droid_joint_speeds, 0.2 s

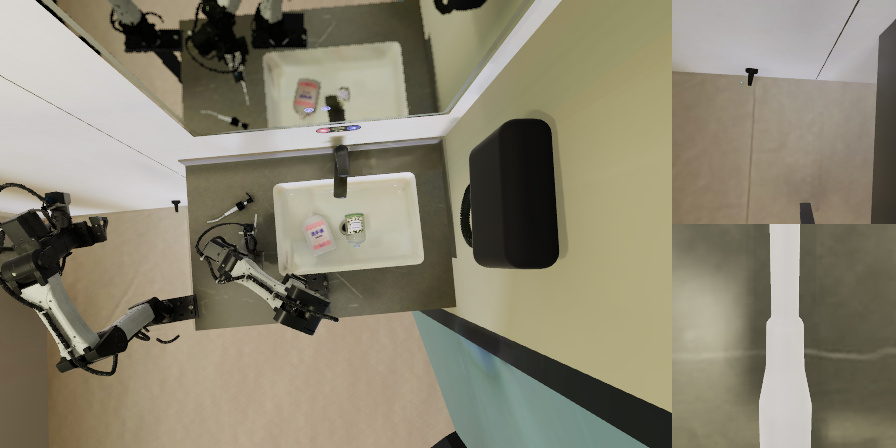R joints 51 69 41 -59 4 65, 123 -98 189, 8 -2 -100, -24 -97 0, 27. L joints 12 78 99 -83 5 11, 281 271 437, 48 0 -88, -2 -100 -1, 94. Camera 66 -374 1445, 10 -1 -100, -17 -98 0

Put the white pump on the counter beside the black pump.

[0.00, 0.09, -0.17, 0.25, 0.00, -0.03, 0.78, 0.00, 0.00, 0.00, 0.00, 0.00, 0.00, 0.00]
